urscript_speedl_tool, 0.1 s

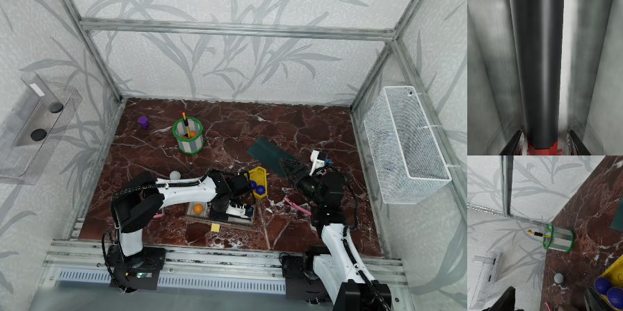R 171 761 418, -62 14 77, 32 94 9, 58. L -44 949 315, 0 100 1, -17 1 -98, 40. Camera 972, 0 86 51, 100 0 0

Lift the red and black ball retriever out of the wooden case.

speedl(in_tool([0.000, 0.000, 0.000, 0.00, 0.00, 0.00]), a=5) # right
rq_move(92) # right
speedl(in_tool([0.014, 0.000, -0.006, -0.02, 0.07, -0.01]), a=5) # left
rq_move(147) # left
